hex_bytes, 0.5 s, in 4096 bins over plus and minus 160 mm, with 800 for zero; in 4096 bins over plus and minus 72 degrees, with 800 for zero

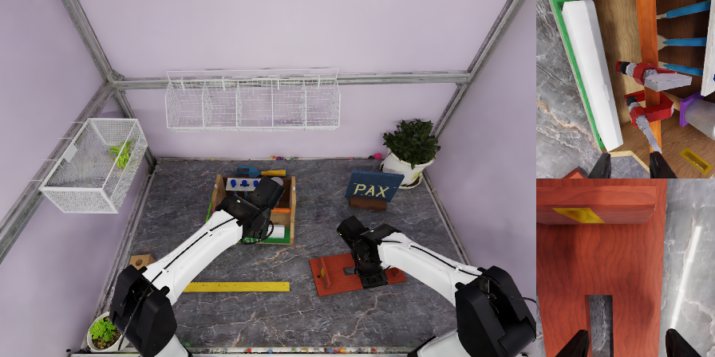R 288 822 303, 26 96 8, 16 4 -99, 58. L -38 697 420, 3 86 52, 17 -51 84, 27. Camera 872, -1 77 64, 100 2 0

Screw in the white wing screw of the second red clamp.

7FD8018068017FD80059B7FE805804800800800B1C
